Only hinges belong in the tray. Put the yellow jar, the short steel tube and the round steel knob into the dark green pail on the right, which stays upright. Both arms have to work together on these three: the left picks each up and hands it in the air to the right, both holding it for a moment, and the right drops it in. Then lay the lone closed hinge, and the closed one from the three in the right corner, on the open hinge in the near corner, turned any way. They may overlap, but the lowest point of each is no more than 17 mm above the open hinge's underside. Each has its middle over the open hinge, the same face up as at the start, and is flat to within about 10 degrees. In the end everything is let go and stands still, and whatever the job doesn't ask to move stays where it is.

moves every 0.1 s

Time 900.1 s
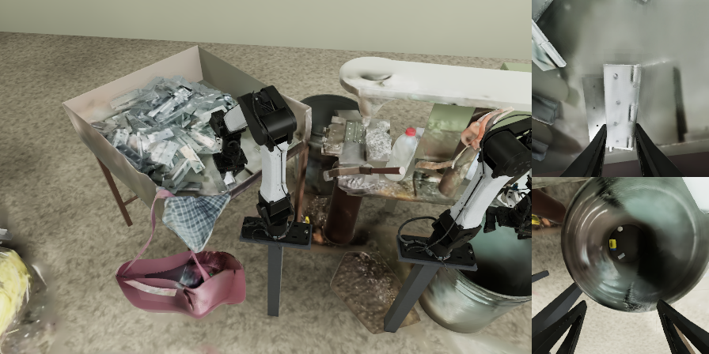C546 R682730411503599513597501475094 L471725467487599508592509538038

L498502504
L498500504
L498500504
L498500504500500499514
L498500504500500499506
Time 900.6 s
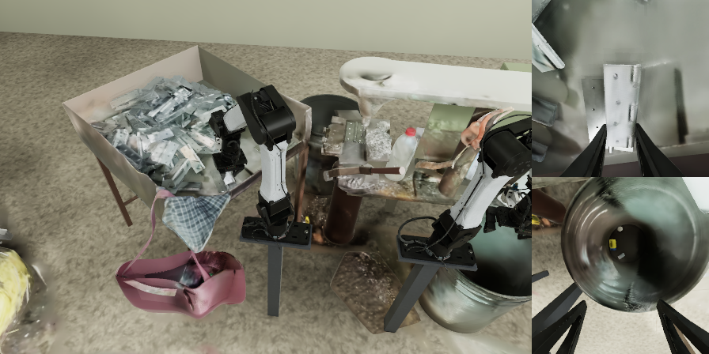C546 R682730411503599513597501475094 L471725468487599509592509538042

L499500503500500499505
L501502501
L502503498
L502503498
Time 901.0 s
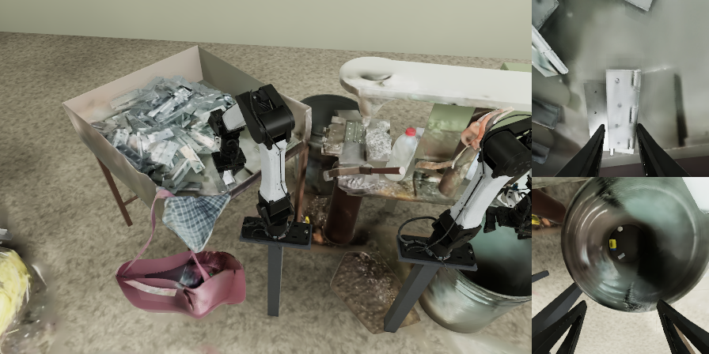C546 R682730411503599513597501475094 L470725468487599509592509538043

L502501499
L502501499
L502501499
L501501499
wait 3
L501493499
L501486499
L503470504500503500500
L505456509501507500500
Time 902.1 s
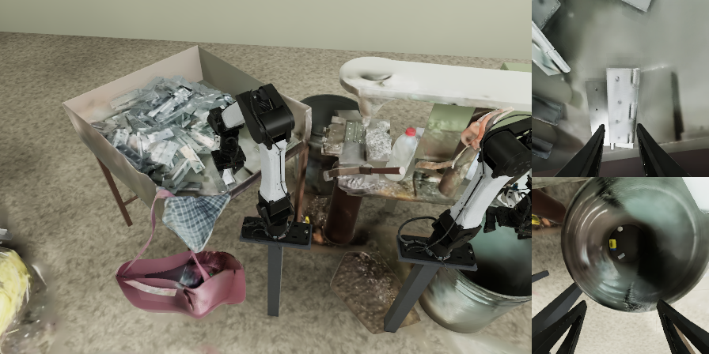C546 R682730411503599513597501475094 L471723468488599507592508538043

L513455517502515499506
L521463521501521498506
L530478522499526496500
L532487522497528494500
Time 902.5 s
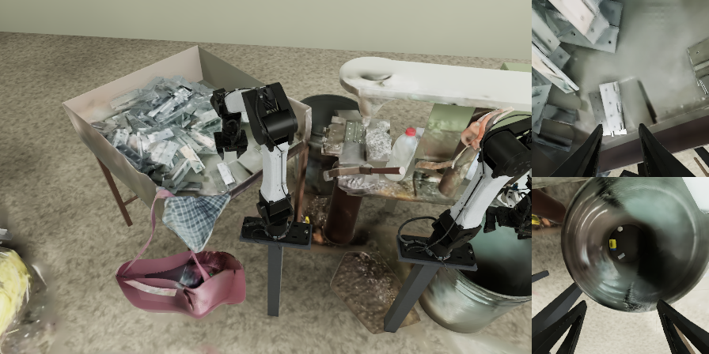C546 R682730411503599513597501475094 L473710476490599512597507522049

L531493523497529494500
L531497524498529494500
L532498524499529495500
L532497525500529495500
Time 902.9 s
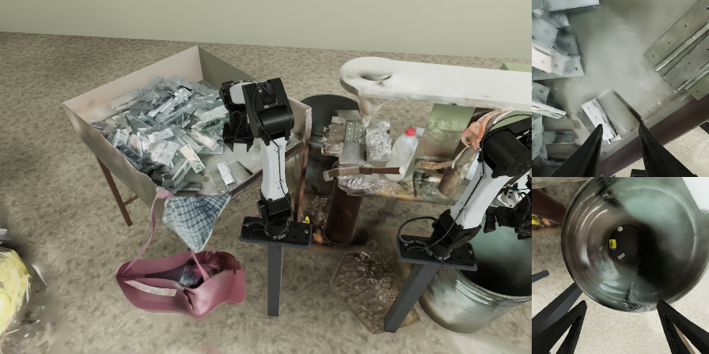C546 R682730411503599513597501475094 L482709485499599512600502491049

L533498526500530495500
L533499526501530495500
L537501524500530495500
L539503522500530495500
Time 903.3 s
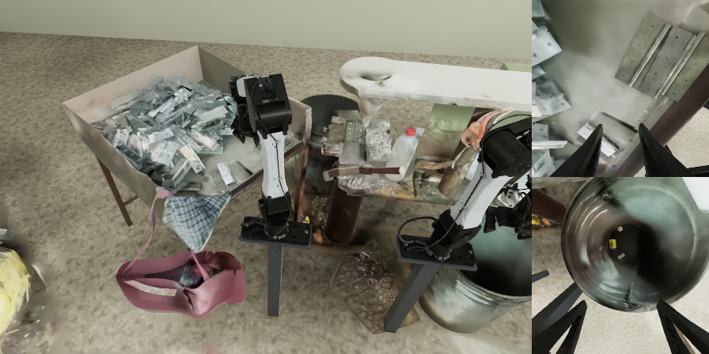C546 R682730411503599513597501475094 L490709493506599512594499466049

L539506517500527495500
L535509512499523495500
L530510507499518496500
L525508507500515497500
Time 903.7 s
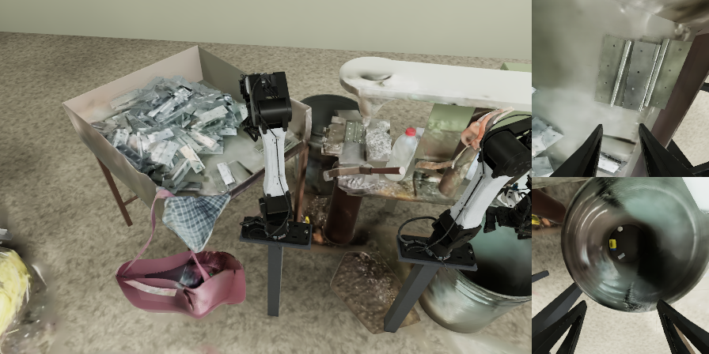C546 R682730411503599513597501475094 L501713497512599508582494443049

L518504505500510497500
L514505505501507498500
L511506505501505498500
L511508504501505498500
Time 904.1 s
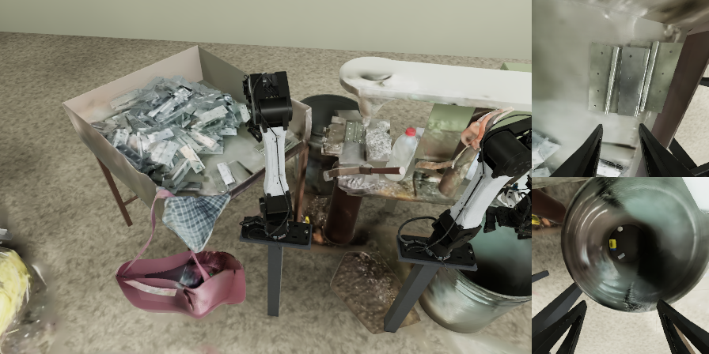C546 R682730411503599513597501475094 L503714498514599506578493438049

L512509503501505498500
L512510502500505498500
L512511501500504498500
L512513499499504498500
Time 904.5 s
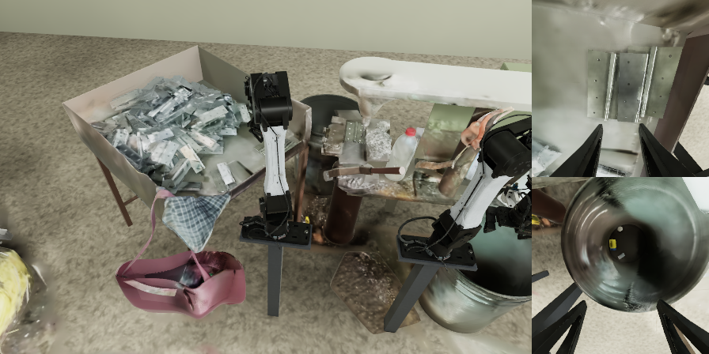C546 R682730411503599514597501475094 L505715499514599507576494436049

L510510498499503498500
L509508498499503498500
L508506498
L508505497
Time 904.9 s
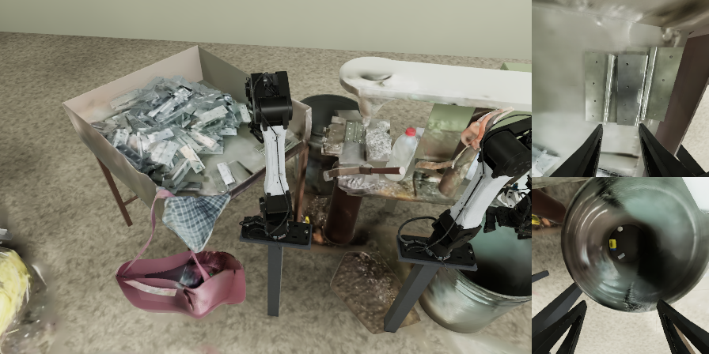C546 R682730411503599514597501475094 L505717500515599507576493435049

L508505497
L508505497
L506504497
L504503498
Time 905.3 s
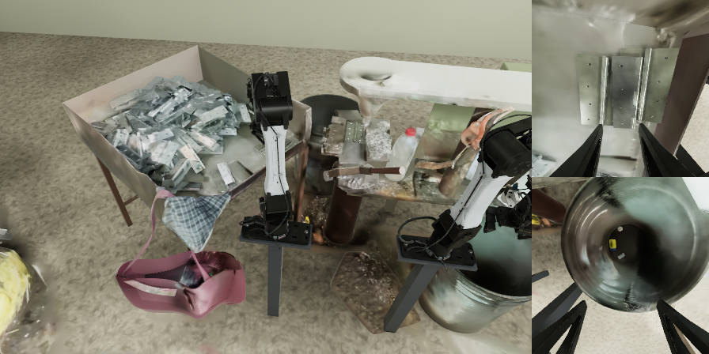C546 R682730411503599514597501475094 L507718499516599506574492434049

L501502499
hold
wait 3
L501503499
L501507498498500500500
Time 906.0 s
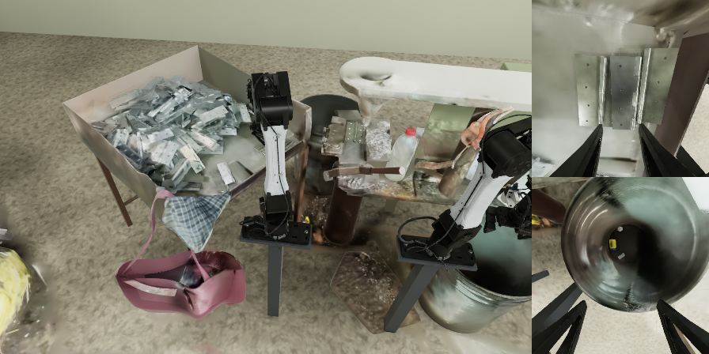C546 R682730411503599514597501475094 L507719499516598506574491433049

L501510498497500500500
L501511499496500500500
L501509499497500500500
L501507500497500500500
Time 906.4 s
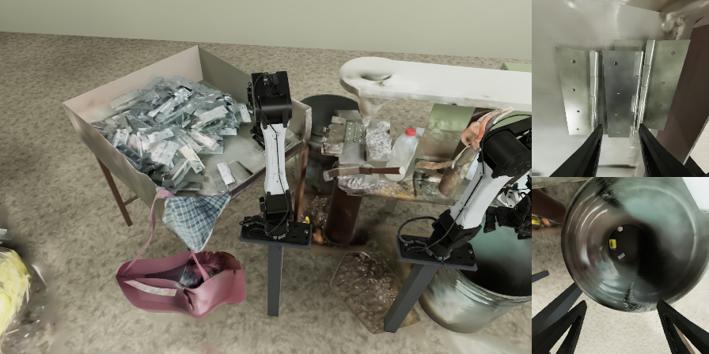C546 R682730411503599514597501475094 L508723497517599501574488434049

L500503502
L499504502
L499505503499500500500
L499506503
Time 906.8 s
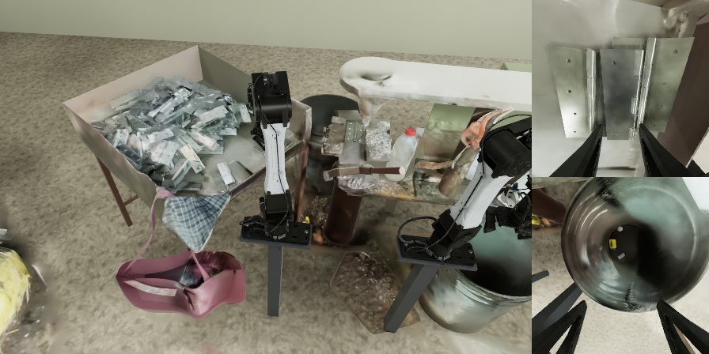C546 R682730411503599514597501475094 L508723497517599500574487434049

L499506503
L499505502
L499505502
L499505502
L499505503
L499505503
L499505503
L499505503
L499499503501500501500
L499492503503500501500
L499486503505500501500
L499480503507501501500
L499481503507501501500
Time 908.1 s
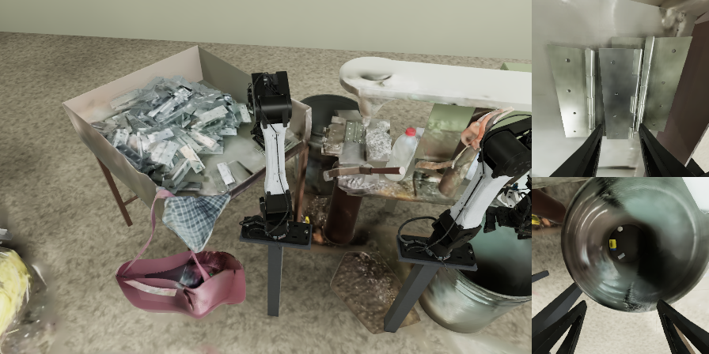C546 R682730411503599514597501475094 L508723497517599500573488433049

L499482504507500501500
L499486504505500501500
L499489503504500501500
L499489503504500501500
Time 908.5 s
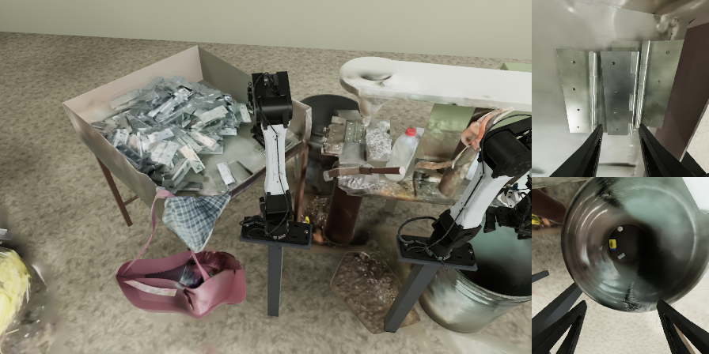C546 R682730411503599514597501475094 L508721497517599502573489433049

L499489503504500501500
L499490503503500501500
L499492502
L499497501
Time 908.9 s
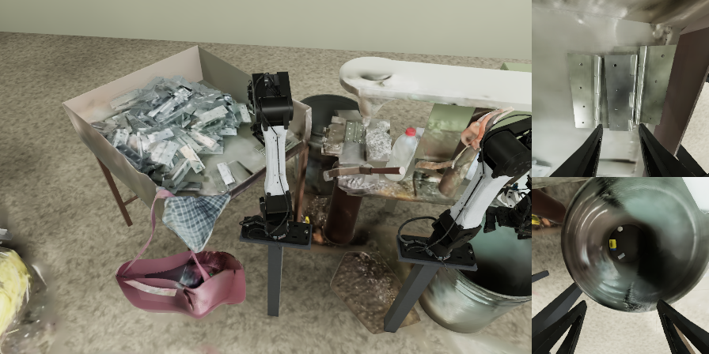C546 R682730411503599514597501475094 L508719498517598505573491432049

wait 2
L498503501499499500500
L496506501
L495508501497498500500
L495508501497498500500
L496511502497499500500
L496514501495499500500
L496518500494499500500
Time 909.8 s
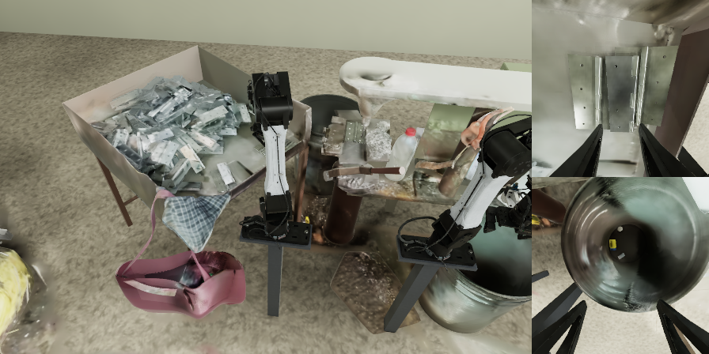C546 R682730411503599514597501475094 L508720498517598505573491432049

L496517500495499500500
L496514499496499500500
L496510499497499500500
L496510500497499500500
L496510500497499500500
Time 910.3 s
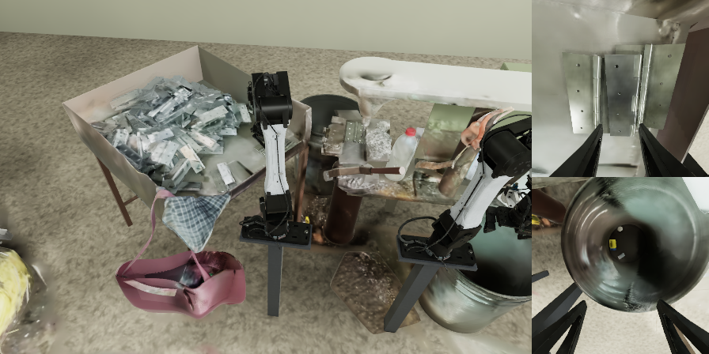C546 R682730411503599514597501475094 L508721498517599503573490432049

L496510500497499500500
L496508499
L496504500
L497501501
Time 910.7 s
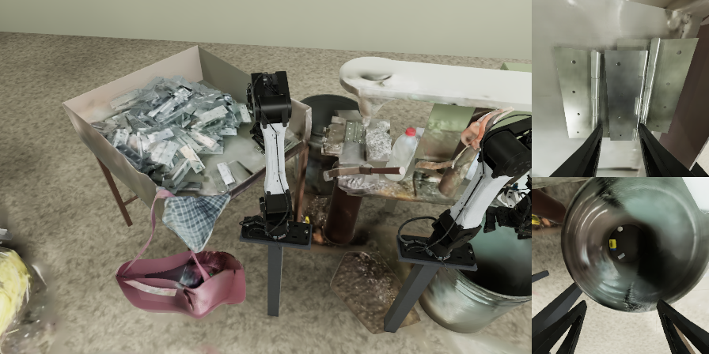C546 R682730411503599514597501475094 L507724498517599501573488433049

hold
hold
hold
hold
L500500500500500500460
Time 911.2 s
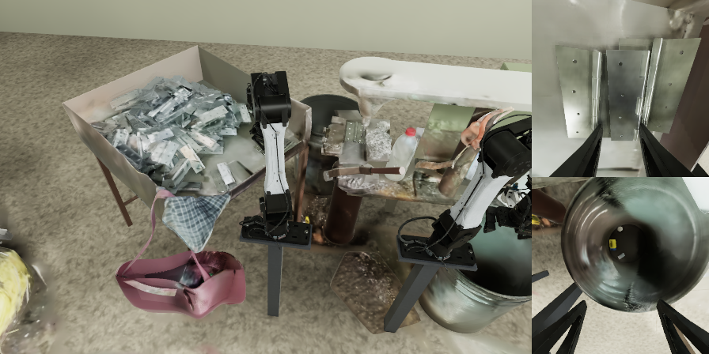C546 R682730411503599514597501475094 L507724498517599501574488433049

L500500500500500500460
L500500500500500500463
L500500500500500500463
L500500500500500500463
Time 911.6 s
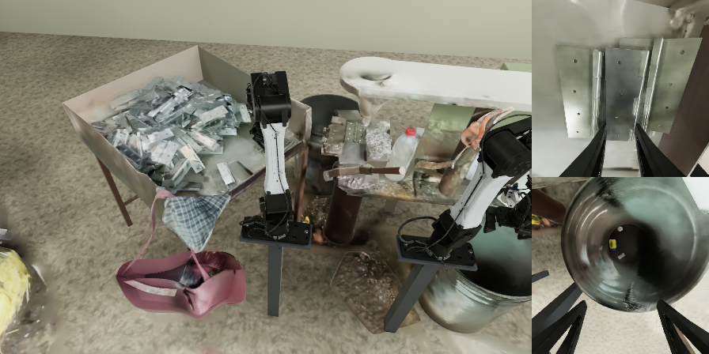C546 R682730411503599514597501475094 L507724498517599501574488433038

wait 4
L500494500502500500490
L500489500503500500490
L500478500507500501490
L500468501510500501490
L493459495512495502490
L486455490513490501490
